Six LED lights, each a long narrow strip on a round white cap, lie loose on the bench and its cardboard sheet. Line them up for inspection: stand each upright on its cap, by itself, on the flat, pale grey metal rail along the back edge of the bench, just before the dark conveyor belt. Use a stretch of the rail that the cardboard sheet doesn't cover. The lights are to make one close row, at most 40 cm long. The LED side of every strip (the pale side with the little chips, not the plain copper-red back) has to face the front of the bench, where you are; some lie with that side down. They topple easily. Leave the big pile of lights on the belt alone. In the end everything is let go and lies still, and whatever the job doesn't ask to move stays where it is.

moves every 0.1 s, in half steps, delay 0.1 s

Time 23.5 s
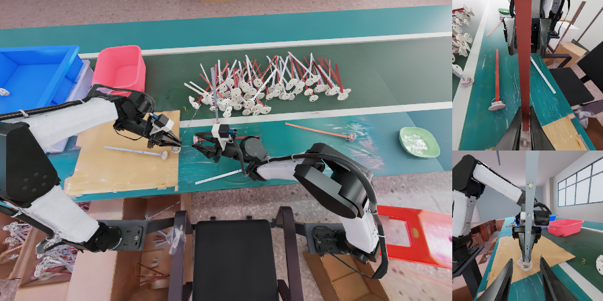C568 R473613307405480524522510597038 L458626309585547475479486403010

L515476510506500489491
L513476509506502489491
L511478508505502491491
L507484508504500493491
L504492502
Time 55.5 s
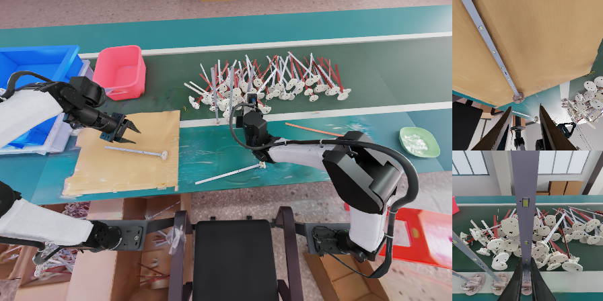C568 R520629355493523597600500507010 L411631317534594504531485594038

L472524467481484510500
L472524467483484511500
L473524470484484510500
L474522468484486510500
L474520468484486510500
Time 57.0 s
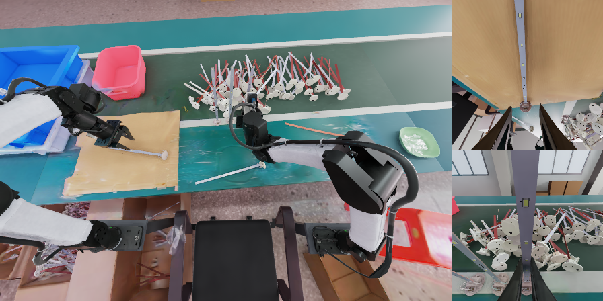C568 R520629355493523597600500507010 L405634311526596496518499598038

hold
hold
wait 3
R498500499500500500530 L499528497
R498500499500500500530 L496558495
R500500500500500500520 L494576495500498500500
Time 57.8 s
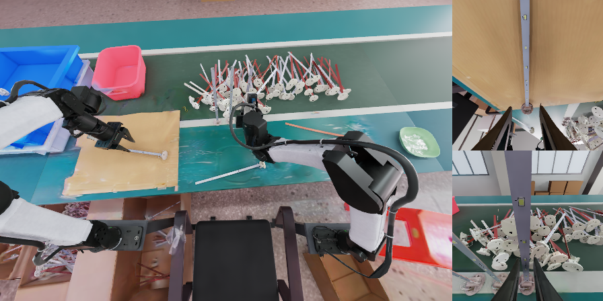C568 R520629355493523597600500507038 L405638310526596496518499598038

R501494476 L496576495
R502490454 L497570496
R504490457 L498544499
R503472447 L500522500
R501450446507500504500 L499506506
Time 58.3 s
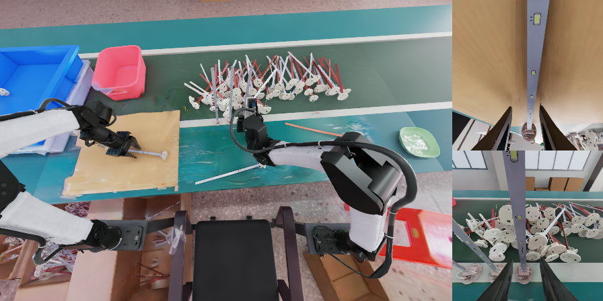C568 R521633352493527596600498508038 L404650309526596495517501599038

R504446446507502504500 L501504507
R503450461506502505500 L501504507
R505458464506504505500 L499504506
R508464463505504503500 L500504504
R509466462505504503500
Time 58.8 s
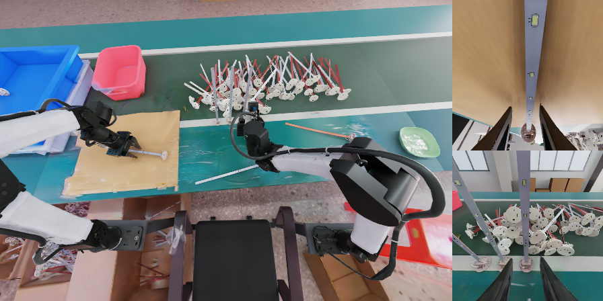C568 R521630346492526596600499508038 L404650309526596495517500599038

R505464464505502503500
R507462465507502504500
R506462467507502504500
R507464465505502503500
R506464471505502503500
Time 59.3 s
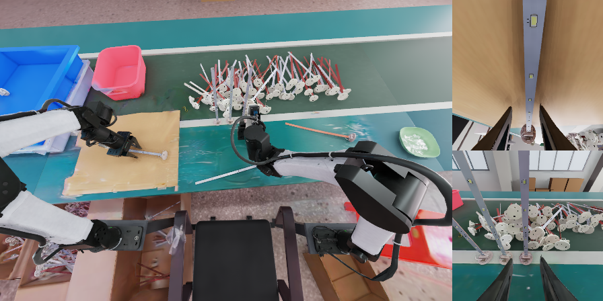C568 R521630342492526596600499508038 L404651309526596495517500599038

R505464478505502503500
R505468482505502503500
R505472482505502503500
R505472482505502503500
R505472482505502503500
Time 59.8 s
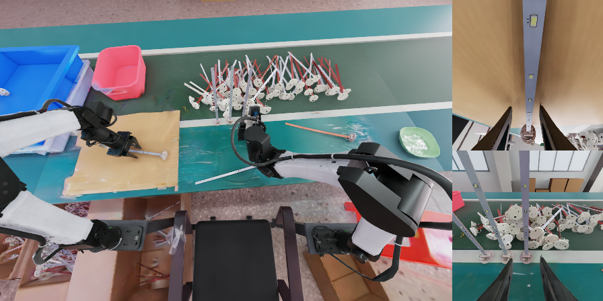C568 R522628340492526596600499508038 L404651309526596495517500599038

R503474486505502503500
R504482493
R504494497
hold
hold
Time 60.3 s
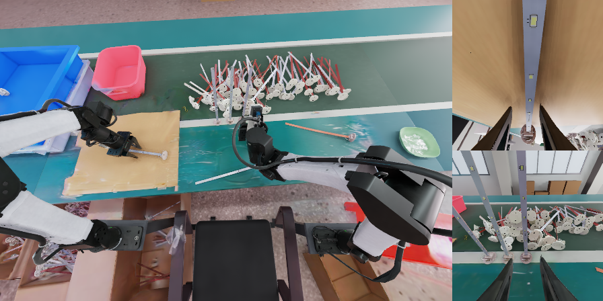C568 R522625339493523597600500507038 L404651309526596495517500599038

hold
hold
L499498502500500500462
L500498500500500500462
L500498500500502500486
L500498500500500500491
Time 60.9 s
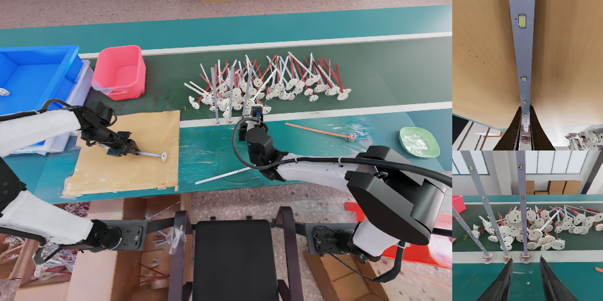C568 R522625339493523597600500507038 L404651310526596495517500599010

L500498500500500500491
L500498500500500500491
L499498502
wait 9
R519504503494500486500 L504470502502504501491
R537508506489500474500 L506440505505506503491
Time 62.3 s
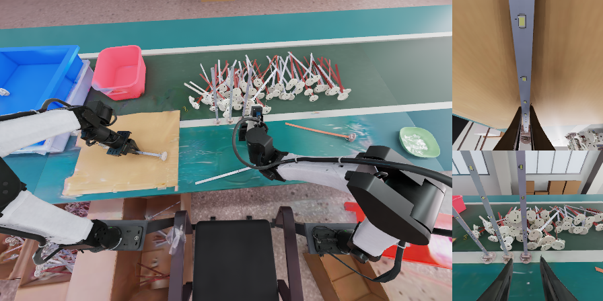C568 R522625339493524597600500507038 L404650310526596495517500599010

R539506507489500474500 L507440508507506504491
R549500514489500469500 L515438519518516509491
R561504516486498463500 L524436524524524515491
R572508518482498457500 L533434527528532519491
R578506516479496455500 L535434528531536523491
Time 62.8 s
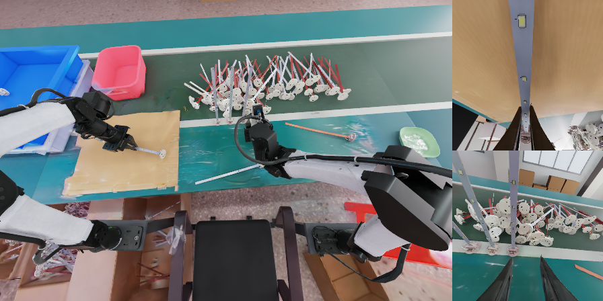C568 R530628339499534594598480508038 L406642312521598498525497597010

R577506513476494456500 L534436529532536526491
R577504513478492457500 L534438529533536527491
R574504514476490460500 L534438534535536528491
R575506512474490459500 L535436536537534528491
R578504511470488462500 L535436536537534528491
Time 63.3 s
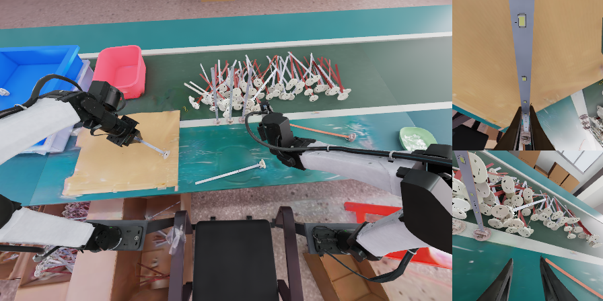C568 R546632340509550586588455517038 L414634318507599511549486586010

R574496514471486465500 L535434536537534528491
R574486518474486468500 L538434536537534528491
R569478523475484471500 L540432537539532529491
R573478520473482474500 L540434535539532529491
R574480518470482475500 L541432533541530530491
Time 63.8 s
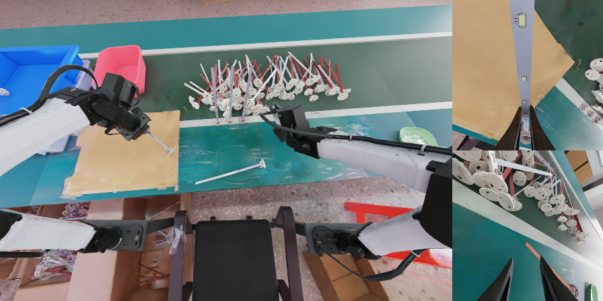C568 R566637339520568570571440538038 L425625326495594533572480566010

R576482515468480479500 L543434534541530530491
R576482515467478481500 L546434533541528529491
R578482511467476485500 L545436530541526529491
R579482510466476487500 L545440526541526530491
R550482513477480492500 L527454512530516525491
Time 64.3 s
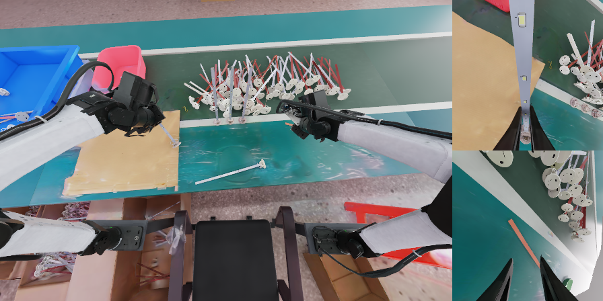C568 R584638337526582551558445560038 L437617334490581557587479545010

R548484512478480495500 L526464507527514526491
R559492504471478496500 L533468511532516526491
R554498506475482496500 L526478502525514522491
R560502507474482498500 L529490497523514526491
R563512497464478499500 L535492502526512527491
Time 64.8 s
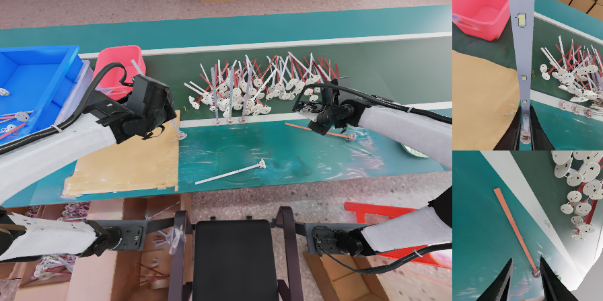C568 R596635335526588540549453573038 L445612338489567573593481531010

R553516498470482500500 L530494500521510525491
R561514500470480505500 L533510497521510529491
R565514493465478506500 L540518501525510529491
R555512499471482507500 L534522495519508528491
R560514498472480510500 L538528493520506531491
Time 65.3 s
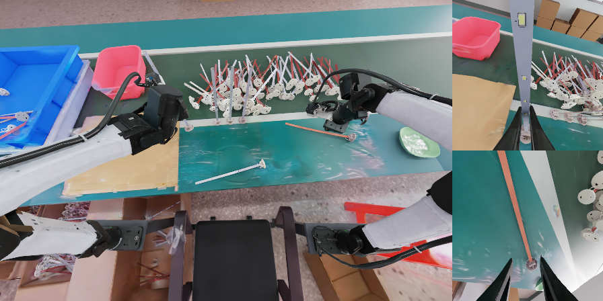C568 R608635332523594523543469585038 L455608342490550586596484521010

R562512490468476515500 L547524497527504530491
R554512492472480515500 L538526493519502528491
R560512493475480518500 L537538490515500531491
R561512487471478521500 L540532496523500526491
R552512491475480521500 L532530494519500524491
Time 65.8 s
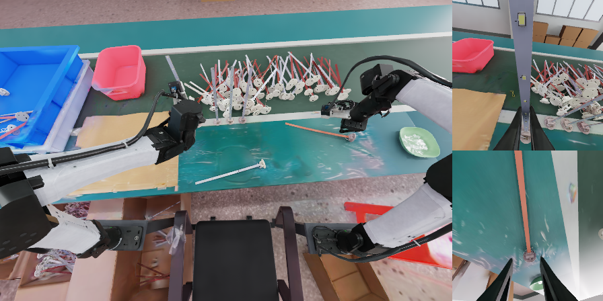C568 R621635328515599506536489592038 L467609344489530595598489515010

R531514501487486516500 L521546500508498524491
R508514506494490511500 L511546513505498521491
R498514504495492509500 L509536518504498514491
R498514504496496507500 L509524518503500511491
R498514504495496506500 L506508519
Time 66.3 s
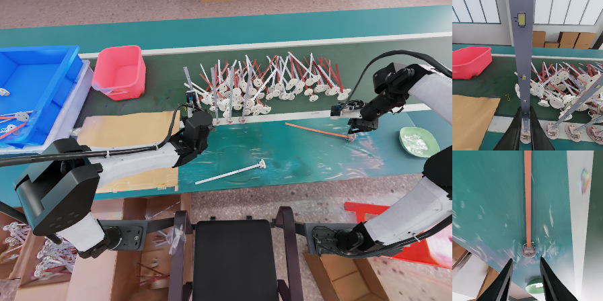C568 R627635327510599501531496595038 L473618347487522597599499513010

R499514502495498506500 L503506520
R499512502495498504500 L500508518
R500508500 L499506511
L501506507
L503506506
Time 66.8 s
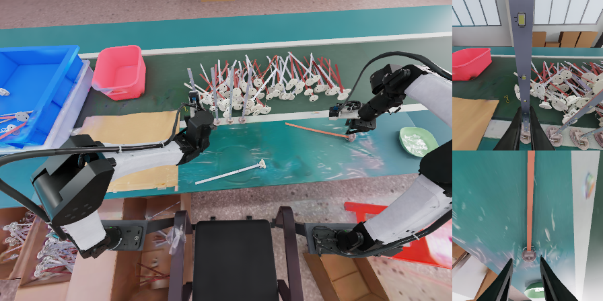C568 R626636328508600499530499596038 L473620349486521597599500514010

L502512505
L503516504
L503510504
L502508501
L502508501
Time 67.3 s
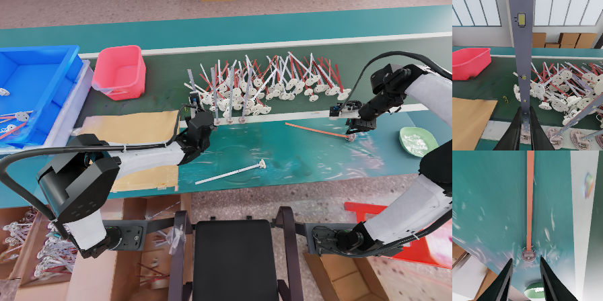C568 R626636328508600499530499595038 L473622350486520597599500514010

L502508501
L502508501
L502508501
L502508501
L502508501
L502508501
L502508501
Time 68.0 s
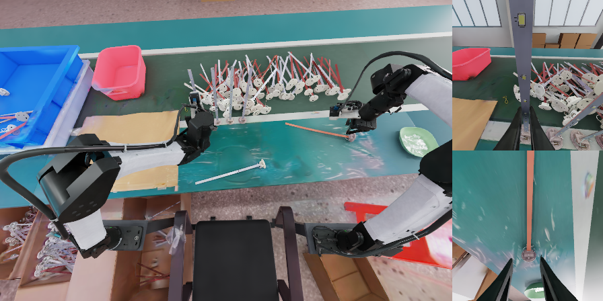C568 R626636328508600499530499595038 L473622350486520597599500514010

L500508500
L500508500
L498508499
L500508500
R504530502 L500508500498500499530
R506560501 L500506500498500499530
R506582497 L498502499498500499520
R502588483492500503500 L504478475
R499582484493500501500 L507470452
R498554486 L505468455
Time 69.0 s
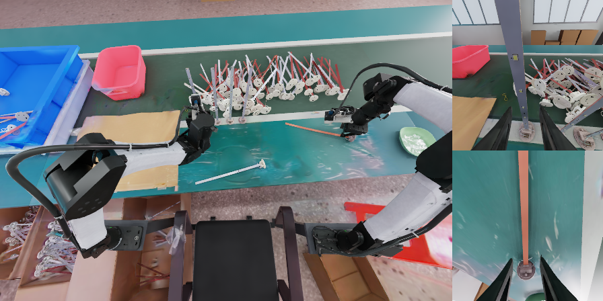C568 R628648329508600500531498595038 L473627349487523596599502513038

R496530486 L506454449506498497500
R498516487 L502446449507496495500
R498512490 L497446449507494495500
R498512490 L498452461507494495500
R498512490 L495456466507494495500
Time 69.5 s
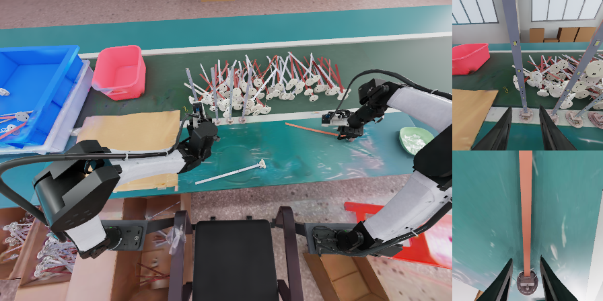C568 R627651329508600499531499595038 L475626342488524596599502511038

R497508492 L493460467506494497500
R500504496 L493458467506494497500
L494456468506494497500
L494456468506494497500
L494458468506496497500
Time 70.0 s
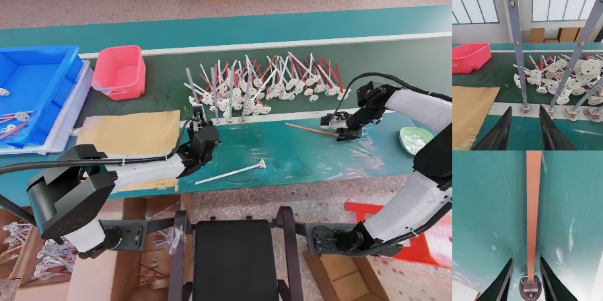C568 R627652327507600498531500595038 L476625338488524596599502512038

L494458468507496495500
L492458476506496497500
L491460482506494497500
L492462485506494497500
L492462485506496497500
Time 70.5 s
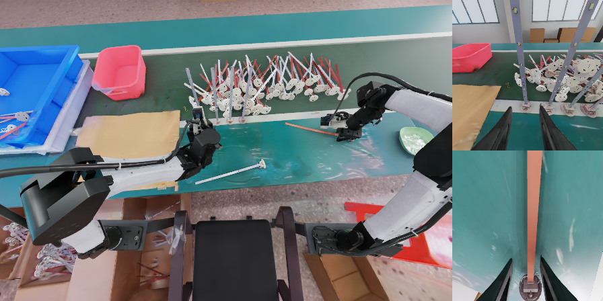C568 R627653327507600498530500595038 L476624335487524596599502513038

L494462486508496497500
L494462486508496497500
L495466488506496497500
L497480494
L496492498
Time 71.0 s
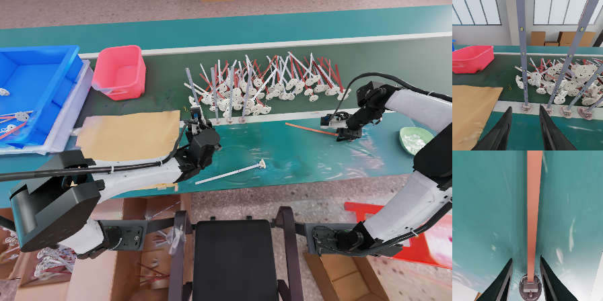C568 R627653327507600498530500595038 L475619334486521597599499514038

L498504499
L498504499
L500504500
hold
hold
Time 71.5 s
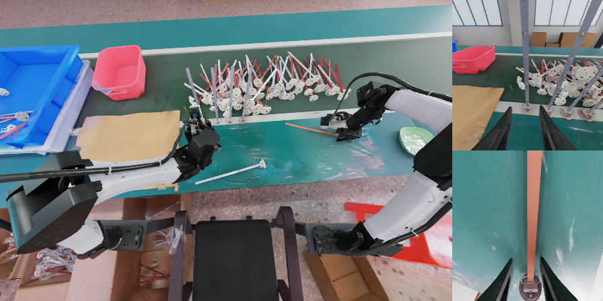C568 R627653327507600498530500595038 L475619334486521597599499515038

hold
R499498502502500501462
R499498502502500501462
R498498499500500500486
R500496500500500500491
R500496500500500500491
